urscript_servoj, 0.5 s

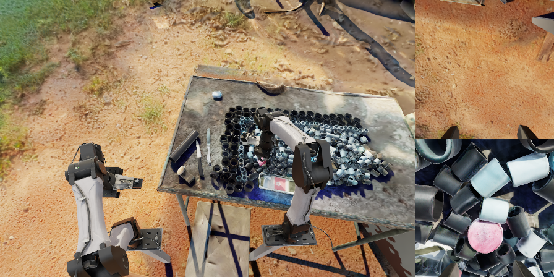R joints 12 109 84 -70 4 -45, 329 -246 71, -6 -8 -100, 85 -53 -1, 48. L joints 19 56 61 -82 6 111, 159 349 172, 23 -3 -97, -97 5 -23, 51. Camera -159 25 955, 55 -2 -83, -3 -100 0
servoj([0.2179, 1.8945, 1.4710, -1.2131, 0.0781, -0.7900]) # right
rq_move(122) # right
servoj([0.3239, 0.9777, 1.0579, -1.4333, 0.1122, 1.9400]) # left
rq_move(113) # left

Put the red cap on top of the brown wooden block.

servoj([0.2276, 1.9298, 1.4047, -1.1357, 0.1004, -0.7621]) # right
rq_move(120) # right
rq_move(111) # left
